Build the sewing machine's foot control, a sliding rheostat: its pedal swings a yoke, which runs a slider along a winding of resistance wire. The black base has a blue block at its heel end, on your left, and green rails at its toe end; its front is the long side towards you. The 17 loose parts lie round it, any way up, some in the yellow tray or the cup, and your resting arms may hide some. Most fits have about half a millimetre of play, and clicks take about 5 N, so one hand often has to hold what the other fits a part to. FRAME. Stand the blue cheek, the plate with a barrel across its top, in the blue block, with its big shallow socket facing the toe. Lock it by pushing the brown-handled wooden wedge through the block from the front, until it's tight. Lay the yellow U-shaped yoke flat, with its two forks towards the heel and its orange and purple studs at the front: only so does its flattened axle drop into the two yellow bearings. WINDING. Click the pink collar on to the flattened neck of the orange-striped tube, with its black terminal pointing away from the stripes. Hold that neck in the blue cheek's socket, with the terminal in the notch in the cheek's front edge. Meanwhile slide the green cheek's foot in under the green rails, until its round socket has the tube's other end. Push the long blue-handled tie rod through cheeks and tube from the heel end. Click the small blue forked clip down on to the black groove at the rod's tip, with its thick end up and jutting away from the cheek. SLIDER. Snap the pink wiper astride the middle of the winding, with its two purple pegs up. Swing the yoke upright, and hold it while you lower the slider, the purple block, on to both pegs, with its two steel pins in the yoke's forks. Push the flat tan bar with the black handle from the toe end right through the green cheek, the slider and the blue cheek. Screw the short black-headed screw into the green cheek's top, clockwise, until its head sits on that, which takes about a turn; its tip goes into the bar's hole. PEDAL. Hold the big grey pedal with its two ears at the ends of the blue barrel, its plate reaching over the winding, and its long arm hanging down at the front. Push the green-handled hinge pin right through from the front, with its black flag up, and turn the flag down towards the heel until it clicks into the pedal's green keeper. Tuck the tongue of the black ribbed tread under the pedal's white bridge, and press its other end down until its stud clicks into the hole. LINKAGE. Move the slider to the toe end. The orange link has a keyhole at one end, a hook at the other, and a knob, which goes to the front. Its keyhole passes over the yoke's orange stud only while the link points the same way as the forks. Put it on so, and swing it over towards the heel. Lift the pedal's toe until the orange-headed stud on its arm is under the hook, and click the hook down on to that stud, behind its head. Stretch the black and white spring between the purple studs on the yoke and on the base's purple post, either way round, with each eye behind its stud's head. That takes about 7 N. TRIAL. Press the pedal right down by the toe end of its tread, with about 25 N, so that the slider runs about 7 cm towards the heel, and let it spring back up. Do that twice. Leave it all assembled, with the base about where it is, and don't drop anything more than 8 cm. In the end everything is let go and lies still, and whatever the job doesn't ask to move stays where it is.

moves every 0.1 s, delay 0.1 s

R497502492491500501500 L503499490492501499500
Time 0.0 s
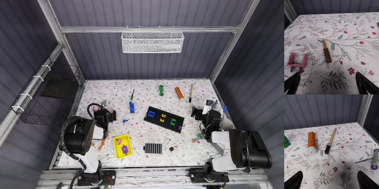C551 R599692373505531595599508493095 L437706376487544589599509510095

R494505485483499501500 L507498480483501498500
R491504479477499502500 L509495474478501497500
R490507478473499502500 L511497473476501496500
R487496477471498502500 L513485473475502495500
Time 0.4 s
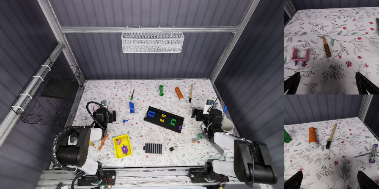C551 R597691370503542591599508493095 L438703372488553584599509509095

R485482475470498502500 L515472470474502495500
R484465475472498501500 L518452470476502494500
R484460473472498500500 L519445470477501494500
R485468468469498498500 L518452464473501495500
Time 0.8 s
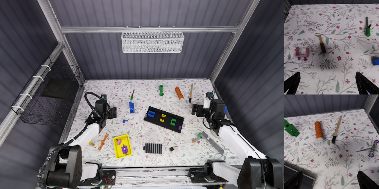C551 R592678367499559581600508495095 L443687368493566575600506505095

R486473464467498497500 L516459460470500496500
R487475463466498496500 L515459457469500497500
R488474462466498495500 L515459457469499498500
R486465473472498495500 L516457468475500499500
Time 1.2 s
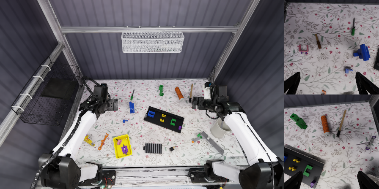C551 R586662363497576565600505498095 L449666363498578562600501502095

R483457485479497495500 L518452478481500498500
R490472488485498496500 L512468483487500499500
R498492485489500497500 L505485484490499500500
R504508482490502497500 L500503482490499501500
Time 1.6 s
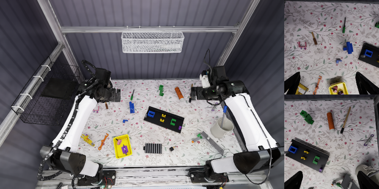C551 R580648363497584553600503502095 L455649361501585553600499500095

R504507487493501498500 L499505488492499501500
R502504492496501498500 L500501494496499500500
R501502495497501499500 L501498496
R501501497 L501497497
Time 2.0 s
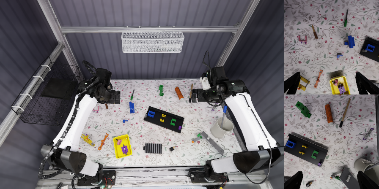C551 R581650359498588548600501501095 L455651358500588547600500501095

L501497498
L501497498
R499498502
R499497502
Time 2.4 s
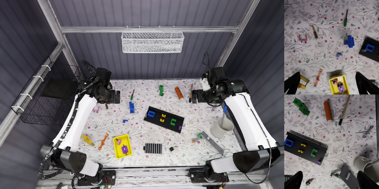C551 R582650358499589546600501500095 L455650358500588547600499501095

R499497502
R500498501
hold
hold
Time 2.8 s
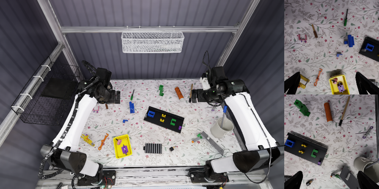C551 R581650359499588547600501500095 L455650357500589546600499501095

hold
R512503503506498500460 L507508511502498500460
R523506505513497500460 L515517521505495499460
R528508506516495500467 L518521527506493499469
R531505504518495500487 L517528527505492500489
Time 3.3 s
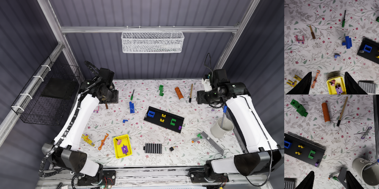C551 R586653358500587549600500499054 L459653359501588547600498502054

R529503505520493500493 L515528527505492500495
R531508503519494499500 L515529525505493501500
R532510502518494499500 L516530524504493501500
R531508503519493499500 L517531525504493501500
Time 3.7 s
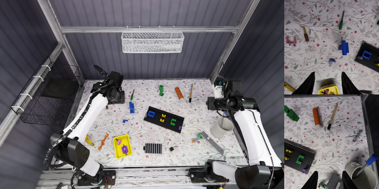C551 R599658356502580560600500497044 L466662365500588548600497506046

R529507503518493498500 L516530524504493501500
R529507503519492498500 L515531523504493501500
R529506502519492497500 L515531522504494502500
R530506502519493497500 L515530521504494502500
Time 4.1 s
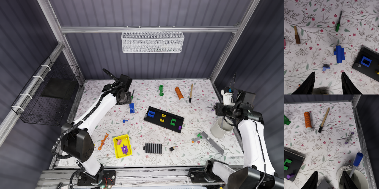C551 R612664354503572569600500495044 L473671371498587549600497509046

R524506501515494497500 L512529518503495502500
R518505500512495498500 L508526514502495503500
R513504500510496498500 L504522511501496503500
R509505499508496499500 L503518508501497503500
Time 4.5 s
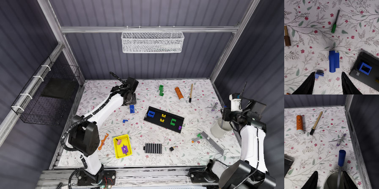C551 R622669352505565576600500494044 L479679376496587549599497512046

R507505499506497499500 L501515507501497503500
R505504499505497500500 L500513506501498503500
R504504499505497500500 L499512505501498503500
R504506499504498500500 L499511505501498503500
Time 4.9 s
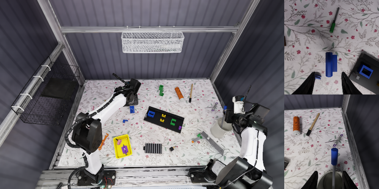C551 R626670351506562578600499493044 L481683377496587548599498513046

R502506499503498501500 L499509504501498503500
R502506500503498501500 L497508504501498503500
R503506499503498501500 L496505503502498503500
R501506499502498500500 L495503503502498503500
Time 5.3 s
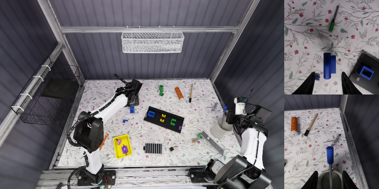C551 R628672350507561579600500491044 L482685377495588548599498513046

R499505500502497500500 L495503503502498503500
R497503501502496500500 L495503502501498502500
R497503501502497500500 L496504502
R497503501502497501500 L496505500
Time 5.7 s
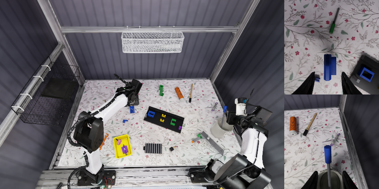C551 R629672350507561579600500491044 L481684378494587549599499514046

R496502501502497500500 L497505500
R497502500502498500500 L497504499
R498501500 L498502500
hold
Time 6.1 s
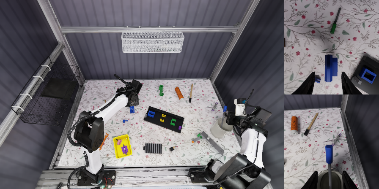C551 R628674350505561579600501493044 L481685378493587549599500515046

R500497500
R500497500
hold
hold
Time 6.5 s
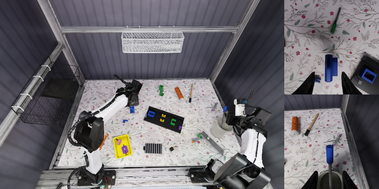C551 R628673350505560580600501493044 L481685378493587549599500515046

hold
hold
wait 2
R502503509501501499500 L501507505501501500500
R503505516 L501513510
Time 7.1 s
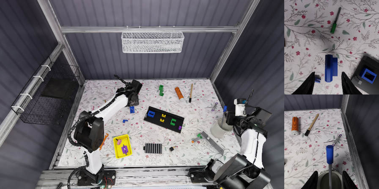C551 R628673350505559580600500493044 L481686378493587549599500515046

R505508519502502498500 L501517514502501499500
R506510519501503499500 L501515515
R506507512501504499500 L500508512
R505507510500503499500 L501505510
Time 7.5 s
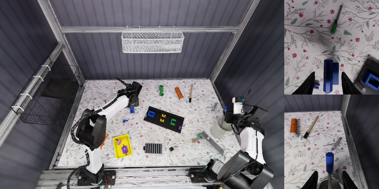C551 R629674355506558582600499494044 L480691381492587549599500515046

R503509507 L501505507
R501512507498501501500 L500507505500502500500
R500514506497501502500 L499509505
R500513506497501502500 L499509505499501500500
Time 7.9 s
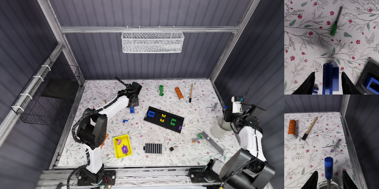C551 R629675357506557582600498493044 L480693382492586550599500515046

R499513506497501502500 L499508505
R500511505 L499506504
R501509503 L500504503
R501507502 L500502502
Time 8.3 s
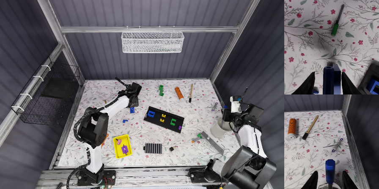C551 R629677358505558581600499494044 L480695383492587549599501516046

R501507501
R501507501
R501507501
R501506501
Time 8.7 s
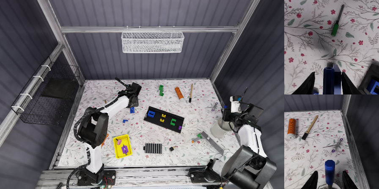C551 R629678359505558581600499494044 L480696383492586550599500515046

R501504500
hold
hold
hold
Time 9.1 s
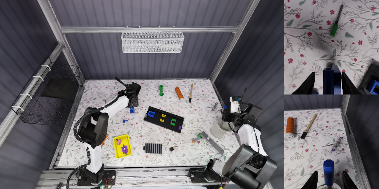C551 R629679359506560580600500493044 L480696384493587550599500514046

hold
R499500500500500500460 L499501498498500501460
R499500500500500500460 L498502495497500502460
R498490502498500501478 L500486493496501502474
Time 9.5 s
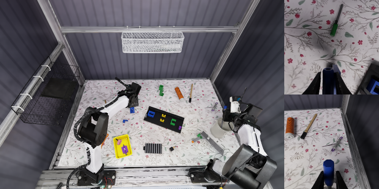C551 R629679359506560580600500492019 L480696384493587549599500514022

R496480503496501503487 L501469492496503503483
R496466505495501503487 L515462492497508502483
R498456506497501502487 L529461494500513500483
R499458504497501502490 L534469492500515500490
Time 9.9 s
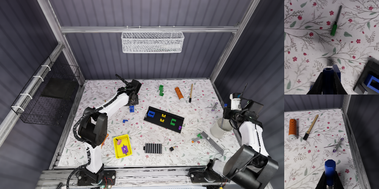C551 R628673360505561579600501493014 L481690383493588548599502511018

R497461501496500502490 L540476489500517500490
R495461501496500503490 L540479490500518500490
R494457501496499502490 L541480491500518500490
R495468499497500502490 L530483494500513500490
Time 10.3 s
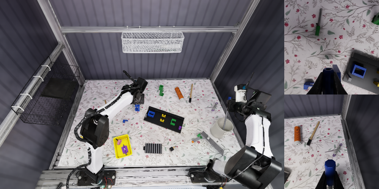C551 R628660363505562578600501493015 L492684381501588548600501494018

R491469497497497501490 L531482495501513500490
R487470494496495501490 L533482495502514499490
R483460495497492500490 L540480495503516499490
R486466495499493499490 L533482495502513498490
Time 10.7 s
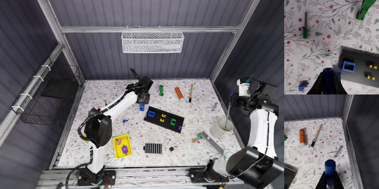C551 R626649363503564577600502495015 L502682380508588547598502481018

R475482488498488498490 L535489496503513498490
R464500481496483498490 L537497497504513497490
R460502478496481498490 L538500499504513497490
R458505475497481498490 L532506499504510497490
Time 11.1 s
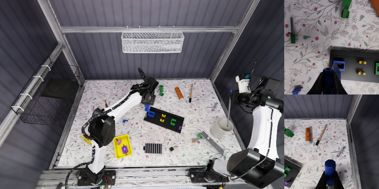C551 R620645362497566575600500504015 L511682378514587546595501468018

R458511474497481498490 L520510499503506498490
R457518475496481498490 L510514500502503498490
R458520475496481499490 L506510500
R460519475496481499490 L507502500
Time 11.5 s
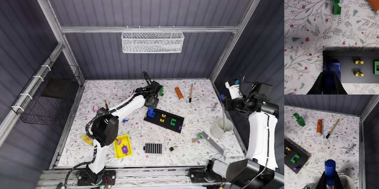C551 R608650355486569571598498521015 L516688377517588545593502463018

R461519475496482499490 L508494502503501497490
R470511481498486499490 L507494501503501498490
R470512481498486499490 L506494500
R469513480498486499490 L506494500
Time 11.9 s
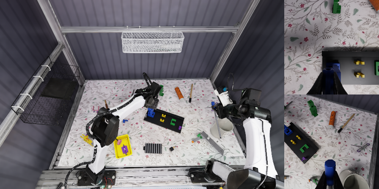C551 R598656349477573564593498536015 L516689378517587545593501462018

R463519477496484499490 L505494500
R474513481497488499490 L504495500
R475513482497488498490 L502495501
R474515481497488498490 L501496501
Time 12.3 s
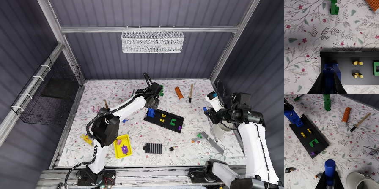C551 R588662344469575558587499548015 L517689377518587546592501462018

R468519478497486497490 L500496501
R477513483498490498490 L500496501
R483509486499491498490 L500496501
R486507489499493499490 L500496501
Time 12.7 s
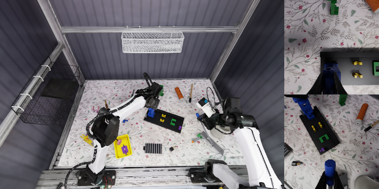C551 R579668339463578550580499560015 L517689377518587546592501461018

R484508488499492499490 L500496501
R485506489499493499490 L500496501
R488504491500494499490 L500496501
R491502493500496499490 L500496501
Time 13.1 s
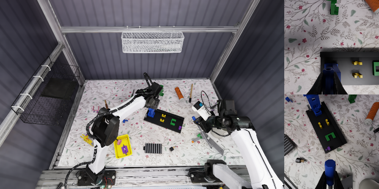C551 R574671336460580545575500566015 L517689377518587546592501461018

R493502494500497500490 L500496501
R493501494500497500490 L500496501
R493501494500497500490 L500496501
R493501494500497500490 L500497501
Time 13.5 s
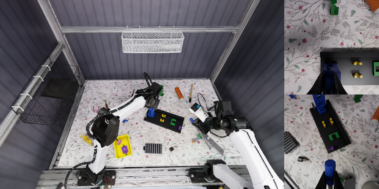C551 R572673334459581542572500569015 L517689377519587546592501461018

R495500495 L500498500
R498499497
R499498498
R499497498
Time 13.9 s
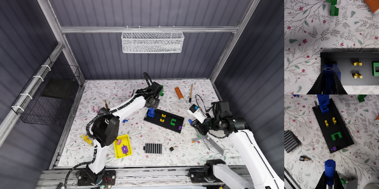C551 R570674333458581541571500571015 L518688378519586547592501462018

R499497498
R499497498
R500498498
hold
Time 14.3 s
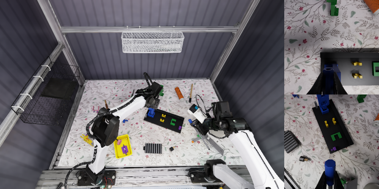C551 R570673333458581542571500571015 L518688378519586547592501462018

hold
hold
hold
hold
hold
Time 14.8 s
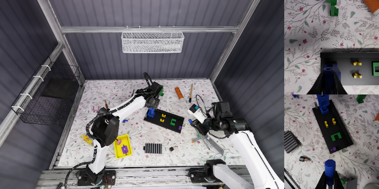C551 R570673333458581542571500571015 L518688378519586547592501462018

hold
hold
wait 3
L500502499499500499507
L500503498
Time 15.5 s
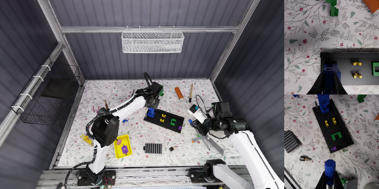C551 R570673333458581542571500571015 L518688378519586547592501462018

L500503498
L500503498
L500505498
L501505498
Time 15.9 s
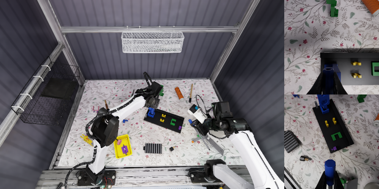C551 R570673333458581542571500571015 L518687378519586547592501462018

L501507498
L502506500
L502507500
L502507500
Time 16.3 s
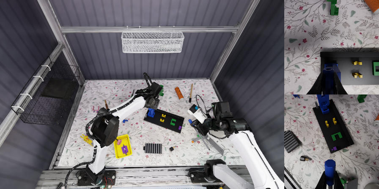C551 R570673333458581541571500571015 L517688377519586547592501462018

L502510500
L501512499
L501512499
L501514499
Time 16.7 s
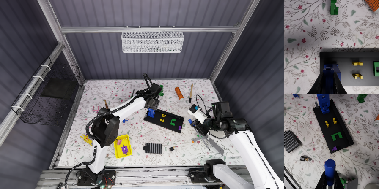C551 R570673333458581541571500571015 L518690377519586547592500461018

L500510499
L500510500
L500510501
L500510501
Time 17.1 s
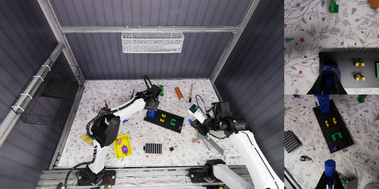C551 R570673333458581541571500571015 L518693377520586547592500461018

L500509501
L500508501
L500505500
L499502499
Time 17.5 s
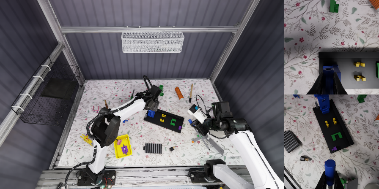C551 R570673333458581541571500571015 L518693377520586547592500461018

L499502499
L499502499
L499502499
L499502499
L499502499
L499502499
L499502499
L499502499
L499502499
L499502499
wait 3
L498503498498500500528
L497503498498500500528
L494492491498500501517
L493481485
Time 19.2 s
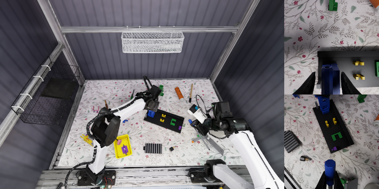C551 R570673333458581541571500571015 L518694376520587546592499461045

R488509503497498497490 L485471488502497500500
R477518506494496494490 L478466495506494498500
R473522508492496492490 L476471501506493499500
R474526510491497490490 L468484507508490499500
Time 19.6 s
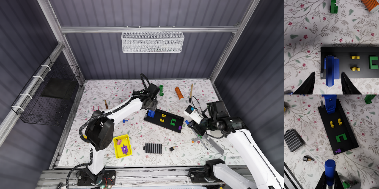C551 R564676332457583535565501576015 L514684373522585548592498462046

R474525511492497488490 L459495514510487499500
R472520510495495489490 L454501516511485499500
R472518511496495489490 L457501520513485498500
R473518511497494488490 L461500522514485497500
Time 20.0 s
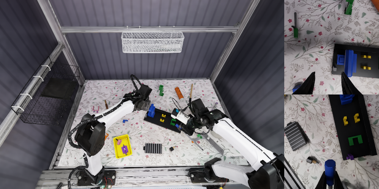C551 R554685332463591520557505582015 L501684373516583553596499472046

R472520510497494488490 L460503520514486497500
R472520509497493487490 L459505520514486498500
R474521508497493487490 L459506519514486499500
R474520507497492486490 L459505520515486499500
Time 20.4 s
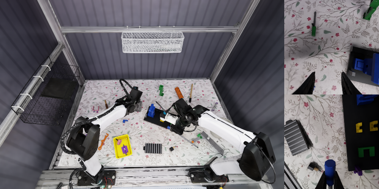C551 R543692333472596510547505588015 L488689375510579561599499485046

R484514506499496489490 L472499518513489499500
R485515505499495488490 L471498517513489499500
R485517503499494487490 L469498518513489499500
R478521504498492485490 L459504516513487499500
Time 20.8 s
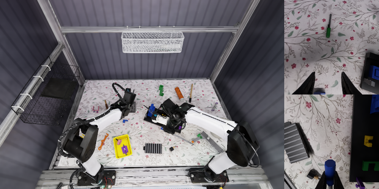C551 R535697335480598505540503592015 L478692377504574567600500495046

R487518501499494487490 L467501515511489500500
R487518502500494488490 L469501515512489500500
R486520503500493488490 L468500516513489500500
R476524505500491487490 L460504515513487501500
